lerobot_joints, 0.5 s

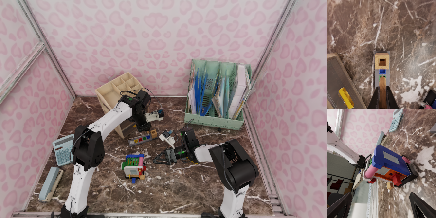R joints 25 106 45 16 -74 16, 249 -15 111, -22 95 -19, 52 -5 -86, 95. L joints -28 131 119 -65 10 41, 423 44 104, 9 -26 -96, -94 -33 0, 11. Camera -103 -57 912, 63 2 -77, 1 -100 -1
{"right_j1.pos": 25.0, "right_j2.pos": 106.4, "right_j3.pos": 44.5, "right_j4.pos": 15.9, "right_j5.pos": -74.1, "right_j6.pos": 15.6, "right_grip.pos": 99, "left_j1.pos": -27.6, "left_j2.pos": 130.9, "left_j3.pos": 118.5, "left_j4.pos": -65.4, "left_j5.pos": 10.5, "left_j6.pos": 41.5, "left_grip.pos": 12}

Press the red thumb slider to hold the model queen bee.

{"right_j1.pos": 27.8, "right_j2.pos": 117.1, "right_j3.pos": 39.3, "right_j4.pos": 52.4, "right_j5.pos": -75.4, "right_j6.pos": 55.5, "right_grip.pos": 100, "left_j1.pos": -27.8, "left_j2.pos": 131.5, "left_j3.pos": 118.6, "left_j4.pos": -65.3, "left_j5.pos": 9.8, "left_j6.pos": 41.1, "left_grip.pos": 0}
